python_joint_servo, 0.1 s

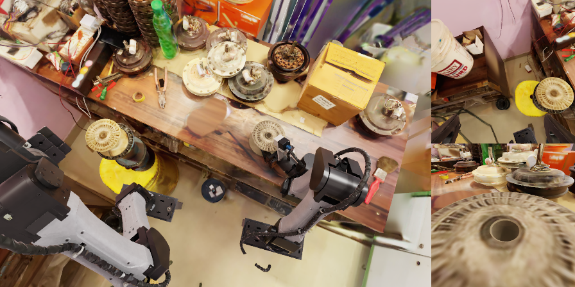R joints -9 123 18 82 -56 -18, 331 -138 30, 63 74 -21, 76 -65 -1, 57. L joints 57 50 92 -85 -20 3, 42 399 377, 9 76 -64, 90 -33 -27, 93. Camera 48 -14 820, 27 7 -96, 26 -97 0
right.servo_j([-0.150, 2.147, 0.317, 1.436, -0.976, -0.323])
right.gripper.move(0.057)
left.servo_j([0.991, 0.870, 1.605, -1.478, -0.350, 0.050])
left.gripper.move(0.093)

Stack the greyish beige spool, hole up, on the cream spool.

right.servo_j([-0.149, 2.013, 0.311, 1.318, -0.975, -0.322])
right.gripper.move(0.016)
